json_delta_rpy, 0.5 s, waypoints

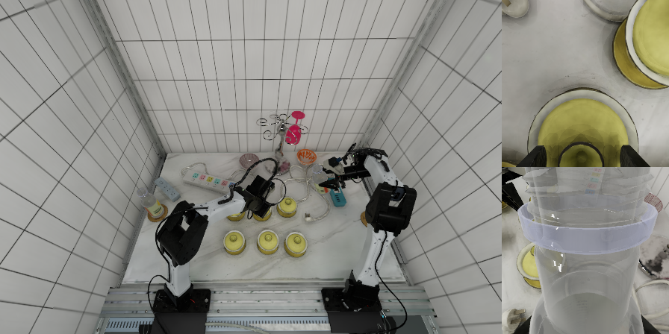R 427 -252 183, 13 87 -48, 99 -11 8, 62. L 347 7 84, 36 -30 -89, -65 -76 -1, 55. Camera -98 47 896, 64 1 -77, -1 -100 -1

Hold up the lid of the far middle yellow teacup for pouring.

{"right": {"position": {"x": -0.2, "y": 0.0, "z": 0.0}, "rotation": {"roll": 0.0, "pitch": 0.1, "yaw": 0.0}, "grip": 0.65}, "left": {"position": {"x": 0.2, "y": -0.5, "z": 5.0}, "rotation": {"roll": -0.6, "pitch": -0.4, "yaw": -0.1}, "grip": 0.58}}
